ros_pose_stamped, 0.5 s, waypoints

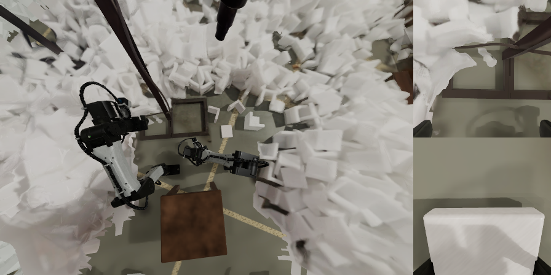R 110 10 25, 16 3 -99, 31 -95 2, 80. L 275 308 316, 46 -1 -89, 3 -100 2, 94. Camera 65 -6 894, 17 -5 -98, -8 -100 4
right_pose: {position: {x: 0.1099, y: 0.0099, z: 0.0251}, orientation: {x: -0.984, y: -0.157, z: -0.080, w: 0.003}}
right_gripper: {position: 0.0800}
left_pose: {position: {x: 0.2748, y: 0.3084, z: 0.3157}, orientation: {x: 0.971, y: 0.016, z: 0.239, w: 0.007}}
left_gripper: {position: 0.0940}

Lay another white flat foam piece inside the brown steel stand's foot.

right_pose: {position: {x: 0.2336, y: -0.0059, z: 0.0754}, orientation: {x: -0.976, y: -0.202, z: -0.081, w: 0.013}}
right_gripper: {position: 0.0732}
left_pose: {position: {x: 0.2748, y: 0.3084, z: 0.3159}, orientation: {x: 0.971, y: 0.016, z: 0.239, w: 0.007}}
